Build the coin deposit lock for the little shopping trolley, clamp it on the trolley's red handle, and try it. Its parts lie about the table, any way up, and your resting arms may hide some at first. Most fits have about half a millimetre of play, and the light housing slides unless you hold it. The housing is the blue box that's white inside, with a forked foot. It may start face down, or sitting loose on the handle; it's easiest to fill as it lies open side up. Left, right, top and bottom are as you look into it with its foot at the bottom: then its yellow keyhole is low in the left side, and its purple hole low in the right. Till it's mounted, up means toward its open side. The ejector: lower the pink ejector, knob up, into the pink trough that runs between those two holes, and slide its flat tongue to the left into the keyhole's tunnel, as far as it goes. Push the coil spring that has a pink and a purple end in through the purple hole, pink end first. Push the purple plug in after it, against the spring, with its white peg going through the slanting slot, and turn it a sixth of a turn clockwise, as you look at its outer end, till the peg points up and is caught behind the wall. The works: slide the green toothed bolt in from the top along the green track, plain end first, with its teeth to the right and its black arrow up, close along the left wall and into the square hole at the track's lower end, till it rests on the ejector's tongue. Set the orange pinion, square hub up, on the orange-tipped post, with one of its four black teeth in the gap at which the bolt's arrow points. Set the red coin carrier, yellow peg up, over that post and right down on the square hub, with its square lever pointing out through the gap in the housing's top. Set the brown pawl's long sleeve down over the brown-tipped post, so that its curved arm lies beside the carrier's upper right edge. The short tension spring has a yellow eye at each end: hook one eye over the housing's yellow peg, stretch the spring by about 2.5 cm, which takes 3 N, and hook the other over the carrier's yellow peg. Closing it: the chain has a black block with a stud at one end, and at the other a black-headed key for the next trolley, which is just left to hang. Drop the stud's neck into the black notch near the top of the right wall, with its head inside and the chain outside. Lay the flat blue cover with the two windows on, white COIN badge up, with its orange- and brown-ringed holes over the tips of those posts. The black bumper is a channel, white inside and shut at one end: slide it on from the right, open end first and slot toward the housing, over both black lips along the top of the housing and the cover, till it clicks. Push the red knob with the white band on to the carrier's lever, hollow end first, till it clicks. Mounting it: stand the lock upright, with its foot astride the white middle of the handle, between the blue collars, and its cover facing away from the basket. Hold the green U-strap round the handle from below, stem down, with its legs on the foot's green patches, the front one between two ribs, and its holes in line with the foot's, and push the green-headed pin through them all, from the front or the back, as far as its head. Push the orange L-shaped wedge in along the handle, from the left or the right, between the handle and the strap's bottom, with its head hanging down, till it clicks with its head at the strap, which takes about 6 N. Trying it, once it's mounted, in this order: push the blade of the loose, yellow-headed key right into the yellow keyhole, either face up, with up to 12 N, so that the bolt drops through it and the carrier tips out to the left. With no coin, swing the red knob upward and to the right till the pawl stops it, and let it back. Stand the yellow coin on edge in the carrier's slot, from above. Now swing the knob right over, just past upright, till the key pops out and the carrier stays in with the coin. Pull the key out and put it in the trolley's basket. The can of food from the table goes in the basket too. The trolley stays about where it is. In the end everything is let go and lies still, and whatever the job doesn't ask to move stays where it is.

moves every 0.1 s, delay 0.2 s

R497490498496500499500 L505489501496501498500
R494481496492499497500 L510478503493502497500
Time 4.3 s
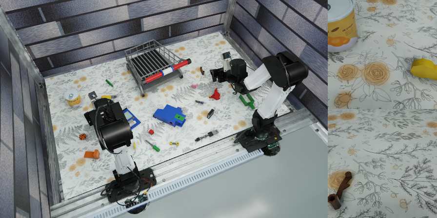C554 R571721476471540587595499532094 L420725413452546575584498554094

R492468496489499496500 L514464505490503495500
R490461496487499496500 L517459507488504494500
R492469491482500494500 L520467501483504492500
R494478485477500491500 L523475495478504490500
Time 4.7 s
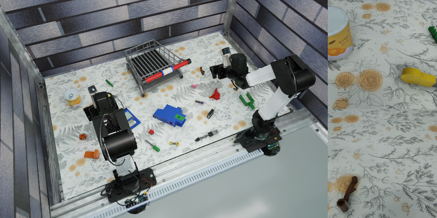C554 R568710477470544584594499534094 L423712416456549575586498552094

R495478482474500490500 L526475492476504489500
R495473480474500489500 L528470492476504489500
R496468479474501489500 L529465491475505489500
R496469477473501488500 L529466490474505489500
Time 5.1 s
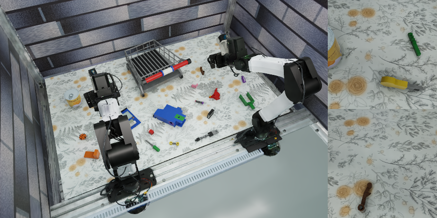C554 R563697476471560575593500536094 L429698420464563569588499547094

R497474476471501487500 L529471489472505488500
R499475474470500487500 L531474486471505488500
R500475473471500487500 L530475485472505489500
R501474471472500488500 L529475483473504489500
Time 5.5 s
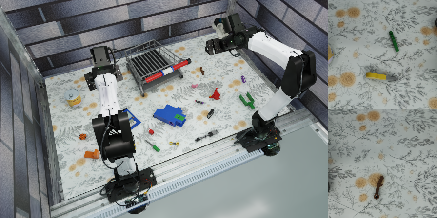C554 R558681474475576560593501538094 L436681423473576559591500542094

R504489472478500490500 L521490480478503492500
R507502474483500493500 L514504478483501494500
R510511477488500494500 L509514477487500496500
R506507485492500497500 L506510485491500497500
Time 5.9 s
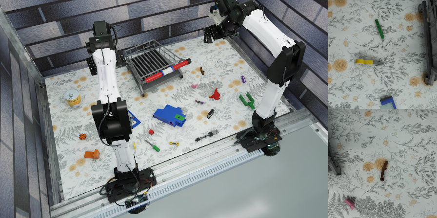C554 R557673471481587546593500538094 L442671423481586547592500538094

R502503492496500499500 L504506492495500498500
R500501495 L503505495496500499500
R499500498 L502503497
L501502500
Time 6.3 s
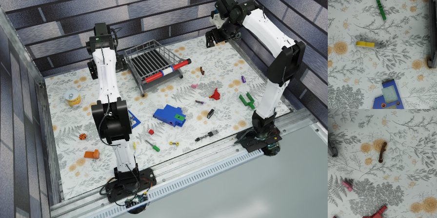C554 R559675468484590541593500538094 L443673419483590541592500538094

R498498500
R499498501
L499497501
L500497501
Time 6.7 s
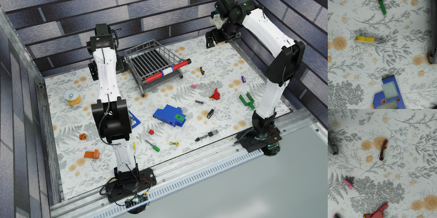C554 R558675467484590540593500538094 L443675419484591539592500538094

L500498501
hold
hold
hold
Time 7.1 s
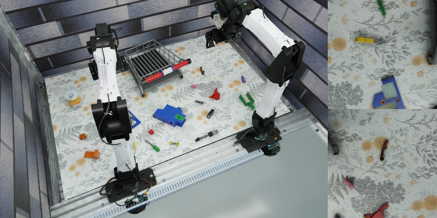C554 R558675467484590540593500538094 L444674419484590540592500538094

R506499487 L504499486
R511499473 L510499472
R517500460 L515500459
R519495454 L517495454
R520495455 L516495454
R520499456 L515499455
R522503456 L515504454
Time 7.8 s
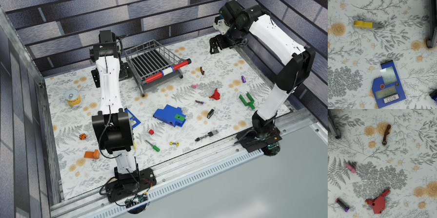C554 R562674454481590540592502539094 L449673407484590541593500537094

R523504456499502497500 L515505453
R525504456499503497500 L515505452
R526505455499503497500 L514504451
R527506455499504496500 L514505451498498500500
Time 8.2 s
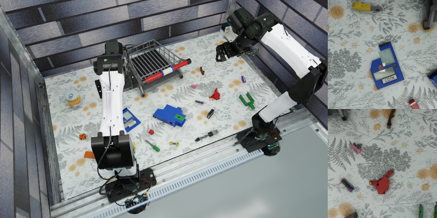C554 R567673440479589540591503541094 L455673394484589542593499536094

R526506459499504496500 L512506454497497500500
R522506471499504496500 L507508464496497501500
R522507477499505495500 L505508469496497501500
R519508480499504495500 L503509473496497501500
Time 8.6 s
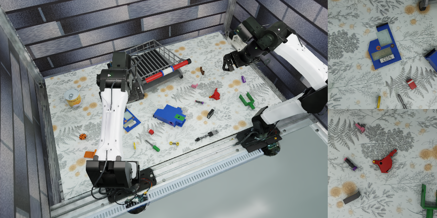C554 R571672427478589540591504541094 L461672381485589544594498535094

R518508480499504495500 L503508474496497501500
R518506482500504496500 L502507476497497502500
R517506486500504496500 L501507479497497502500
R516506489500504496500 L499508482497497502500
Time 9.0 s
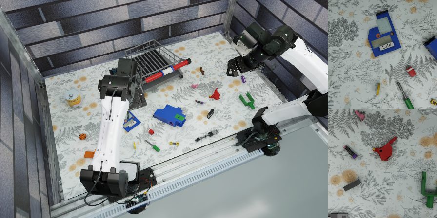C554 R574673421479590539591503541094 L464672375486589543593498536094

R515507491500504496500 L498507484497497502500
R514506492500503496500 L498507485497497502500
R513506492501503496500 L498507485498498502500
R513505492501503496500 L498507485498497502500
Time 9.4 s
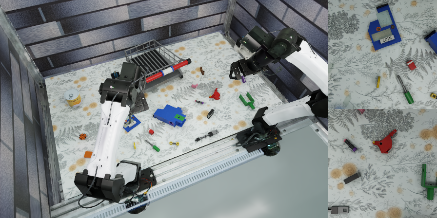C554 R576673417479590539592504540094 L465672371485590542593498536094

R512506495501503496500 L496506488498497502500
R512506499501504496500 L496506491498498502500
R511505501501503496500 L494506494497498502500
R509505502501502496500 L495505494498498502500
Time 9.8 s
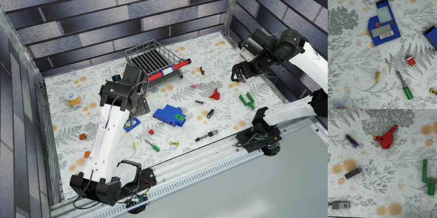C554 R577672415478589539592505540094 L466672369485589543593498537094

R508505502501502496500 L495506495498499502500
R508505501502502496500 L496506495498499502500
R507504501501501496500 L496505496498499502500
R506502501501502498500 L497502498
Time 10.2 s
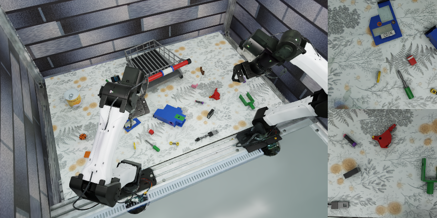C554 R578673415480590539592503539094 L466673368485590542593498537094

R503500501 L498501499
hold
hold
hold
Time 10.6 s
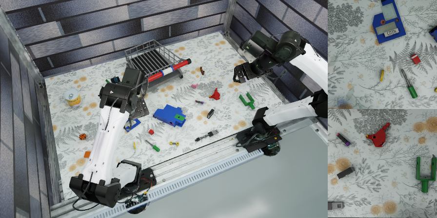C554 R579674415482590540592501538094 L465674367483590541593500538094

hold
R487508499500496500471 L505500505502499495500
R474516498500492500471 L509500509504498491500
R462522499500489500484 L513499514505498487500
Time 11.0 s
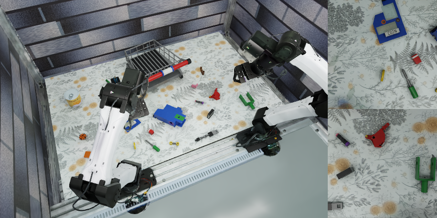C554 R579674415483590540593500538081 L465674367483590541593500538094

R467515502501493502500 L514498514505499487500
R464514503502493504500 L517497516506499486500
R462515501502492505500 L519497518507500484500
R456520498502489504500 L520497520508499482500
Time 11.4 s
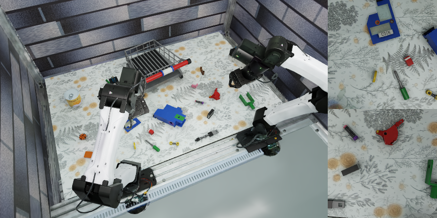C554 R571682414482591537588498547066 L466674369489590543591491541094

R465513499502492504500 L517496518507499485500
R463515499502492504500 L519494519508500485500
R462517497502491504500 L520493520508501484500
R458521494501489504500 L520492521509500482500
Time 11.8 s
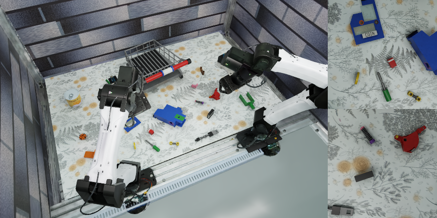C554 R562689412479591535583497555066 L470674373499589546588479542094

R466515496501491504500 L517493518508501485500
R465515495501491505500 L518491519508501484500
R463517492501489505500 L519491520509502483500
R458524488500486504500 L520489522510501482500
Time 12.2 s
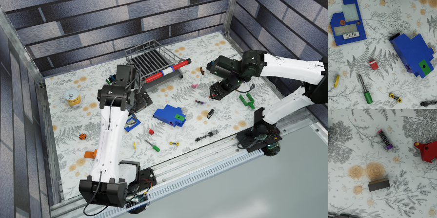C554 R553695411476591534579498562066 L473674377509586550584467543094

R465518491500489503500 L517490518509502485500
R465517489500489504500 L518487519509503485500
R463518486500488505500 L518486520510503484500
R460526483499486504500 L520485522511503482500
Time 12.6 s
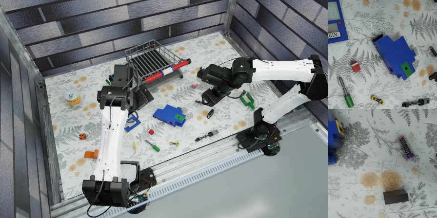C554 R545702409473591532572497569066 L476674381518582554579455542094

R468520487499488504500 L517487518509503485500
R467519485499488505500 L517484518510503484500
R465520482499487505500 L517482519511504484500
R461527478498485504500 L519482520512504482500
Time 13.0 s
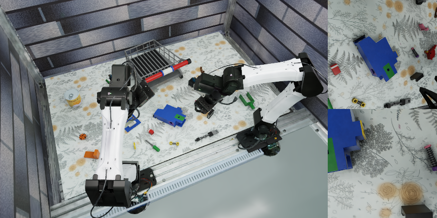C554 R538710405470591530565496576066 L479673384528577558572444540094

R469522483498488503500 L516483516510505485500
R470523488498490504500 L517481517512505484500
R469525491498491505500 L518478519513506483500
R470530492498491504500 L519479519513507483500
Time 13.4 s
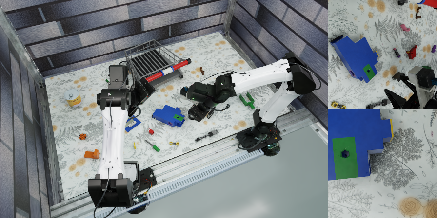C554 R530718401468591527558496582066 L482671388537569562565433536094

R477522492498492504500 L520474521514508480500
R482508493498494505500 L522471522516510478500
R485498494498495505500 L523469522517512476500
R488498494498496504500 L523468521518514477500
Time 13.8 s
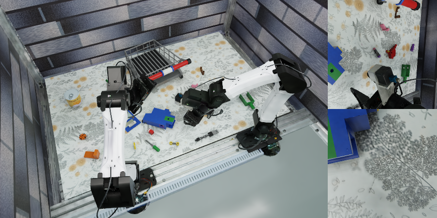C554 R526727401466591525554496584066 L485669393549558565554421529094

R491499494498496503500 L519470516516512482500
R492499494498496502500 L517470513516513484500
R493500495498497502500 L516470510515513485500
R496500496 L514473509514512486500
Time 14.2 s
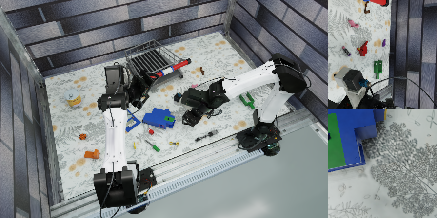C554 R524726400463590524553498585066 L489666397563541566541410518094

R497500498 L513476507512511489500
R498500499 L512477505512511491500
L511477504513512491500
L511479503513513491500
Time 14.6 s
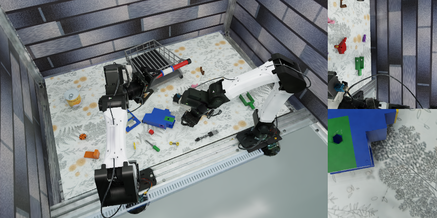C554 R523726399462590522551500586066 L492663400571530564532406509094

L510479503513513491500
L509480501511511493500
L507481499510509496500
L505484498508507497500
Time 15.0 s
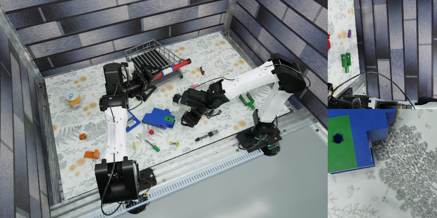C554 R523726399462590522551500586066 L494661402577520560524403502094

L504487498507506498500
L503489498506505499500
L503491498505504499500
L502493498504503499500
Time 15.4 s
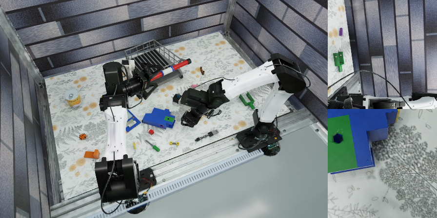C554 R523726399462590522551500586066 L495659402579517559523403498094

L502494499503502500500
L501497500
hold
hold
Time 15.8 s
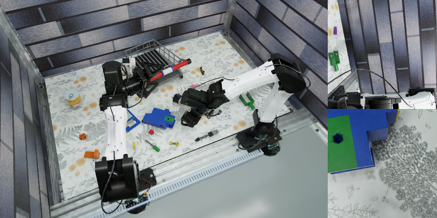C554 R523726399462590522551500586066 L495657401581514557522403494094

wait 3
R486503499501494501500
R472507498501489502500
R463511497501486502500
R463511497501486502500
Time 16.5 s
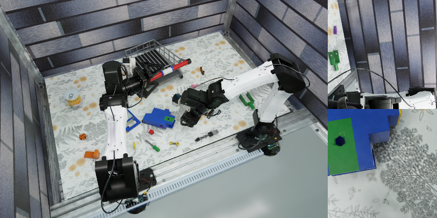C554 R520727399462590522548499588066 L495657401581515557522403494094

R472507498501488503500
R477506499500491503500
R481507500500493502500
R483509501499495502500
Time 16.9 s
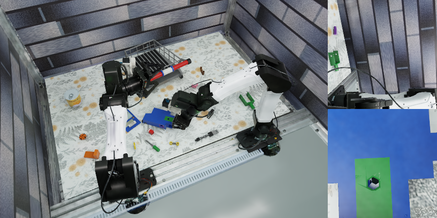C554 R511731398459589518538499593066 L495657401581514557522403493094

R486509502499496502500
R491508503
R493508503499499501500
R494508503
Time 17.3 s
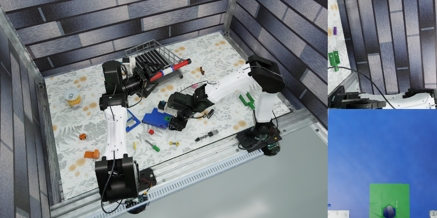C554 R507734398458589516534499594066 L495657401581515557522403494094

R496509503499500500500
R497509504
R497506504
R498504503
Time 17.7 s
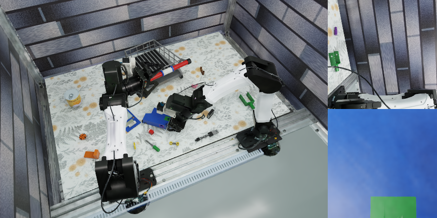C554 R506736398458589516534499594066 L495657402581515557522403494094

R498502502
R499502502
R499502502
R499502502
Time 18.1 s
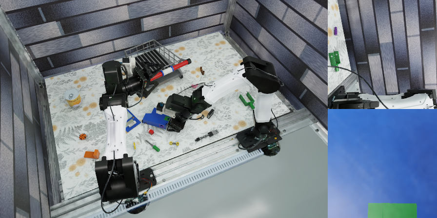C554 R506737398458589517534499594066 L495657402581515557522403494094

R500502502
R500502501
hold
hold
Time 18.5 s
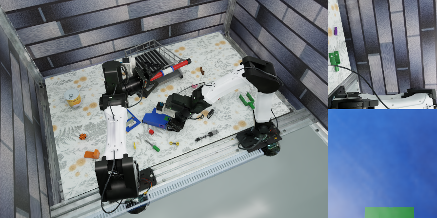C554 R505737399457589516534500594066 L495657402581515557522403494094

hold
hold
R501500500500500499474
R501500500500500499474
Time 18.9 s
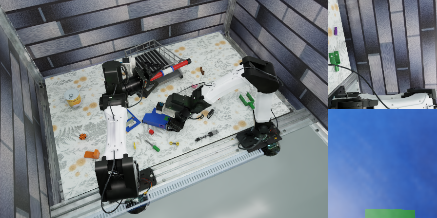C554 R505737399457589515534500594066 L495657402581515557522403494094

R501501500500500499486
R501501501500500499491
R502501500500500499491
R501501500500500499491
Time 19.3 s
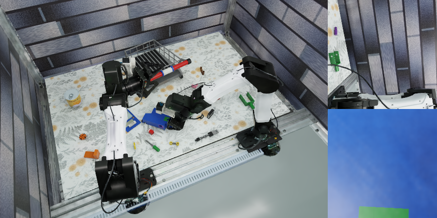C554 R505737399457589515534500594049 L495657402581515557522403494094

hold
hold
hold
R502500500
hold
R502501500
R502501500
R502501500
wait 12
R503491500499501501490 L512502508
R505482500498502502490 L524504516
R506477500497503503490 L530504522
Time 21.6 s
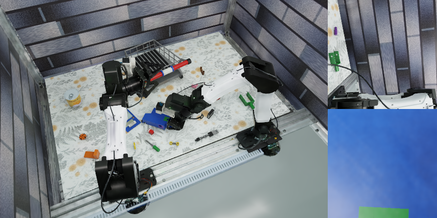C554 R505737399457589515534500594049 L495657402581515557522403494094

R508472499493506509490 L518503519
R505468499489510516490 L504498514502496499500
R500463499486513523490 L498495508504496499500
R490458500485514527490 L498495505503498499500
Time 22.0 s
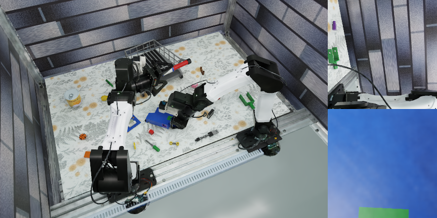C554 R512735399461591513537503593049 L504659406582516555522403495094

R482454500484513530490 L498498503
R478452500484513532490 L498500502
R478449501484512533490 L499501502
R478448501483511533490 L499502502
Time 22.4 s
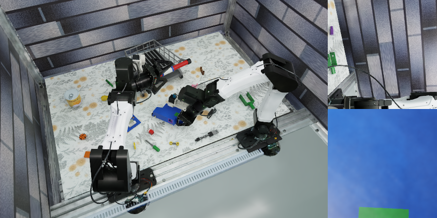C554 R517730399451587507549521585049 L504658407582514556522403493094

R477444501483510534490 L499503501
R477442502483510534490 L499504501
R479439501483508534490 L499504500
R480437502483507534490 L499505500
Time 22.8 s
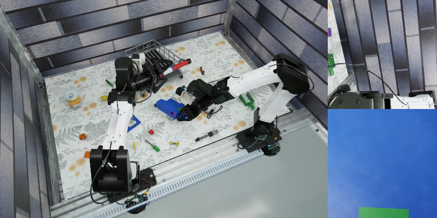C554 R517723400437577501554543572049 L504657407582513556521403492094

R482435502483506535490 L500504500
R483433501484505535490 L500503500
R485431501484503536490
R487427501484502536490
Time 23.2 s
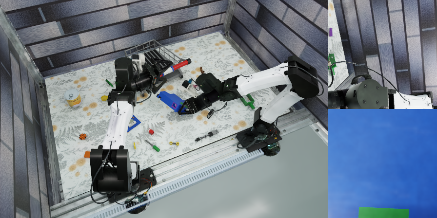C554 R518715402423564497551565557049 L503658407582514556521403493094

R489424501484500536490
R491422499485499537490
R494420498486497537490
R498419497487495537490
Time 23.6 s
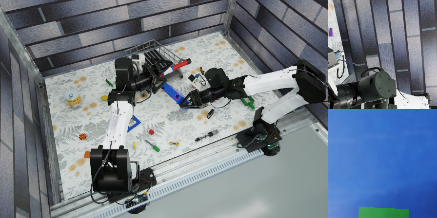C554 R518704403412546492540583539049 L503658407582514556521403493094

R501416496488493537490
R499426495494493531490
R502426492495491531490
R505426491495489531490
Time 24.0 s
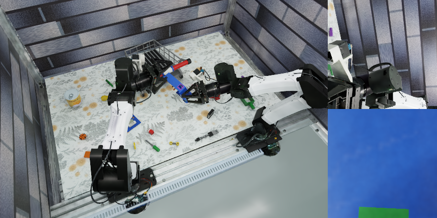C554 R518693405404526488523595521049 L503658407582514556521403493094

R508425492496489531490
R509427491498489530490
R508439488502490525490
R506445488503490522490
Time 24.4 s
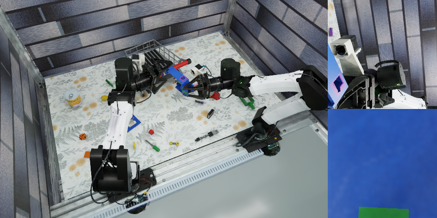C554 R519682406402508482507599509049 L503658407582514556521403493094

R504452489504491519490
R504454491505492519490
R503453492506493519490
R504451493507493519490
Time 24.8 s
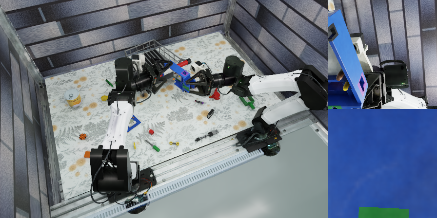C554 R519676404403500475499600503049 L503658407582514556521403493094

R504451493508494519490
R504450493509494519490
R504449493509495519490
R505453494509496518490
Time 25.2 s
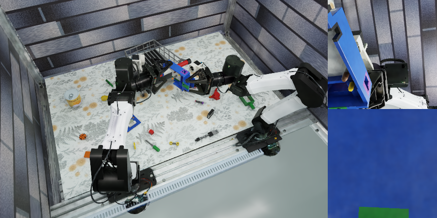C554 R519673404404495472495600499049 L503658407582514556521403493094

R505457494510497517490
R506461494510498516490
R505463494510498515490
R505463495511498515490
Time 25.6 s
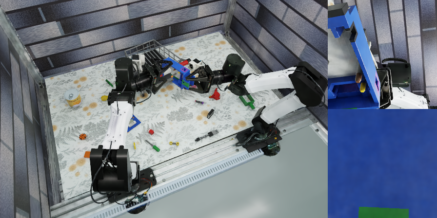C554 R519671404405491470492600497049 L503658407582514556521403493094

R505464495511499515490
R505467495510499514490
R505475496508500511490
R505482496506500508490
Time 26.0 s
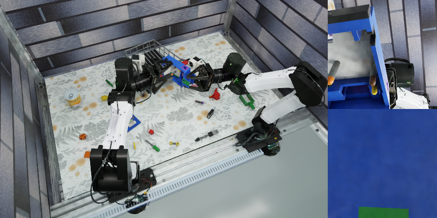C554 R519666403406487468486599501049 L503658407582514556521403493094

R504486497505500506490
R503489497504500505490
R502493498503500503490
R501498500
